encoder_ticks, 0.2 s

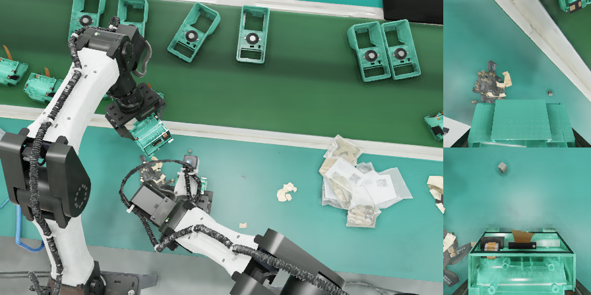R joints 62 104 55 -26 28 62, 234 41 29, 52 -1 -85, -6 -100 -2, 72. L joints -7 121 107 -86 11 -51, 362 151 120, -18 -17 -97, 71 -71 -1, 72. Camera 66 -42 865, 33 2 -94, 9 -100 1
2753,3229,2678,1749,2365,2750,72,1963,3425,3268,1075,2176,1463,72

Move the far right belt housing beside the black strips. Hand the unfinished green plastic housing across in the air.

2743,3232,2682,1738,2358,2740,94,1963,3425,3268,1075,2176,1463,66
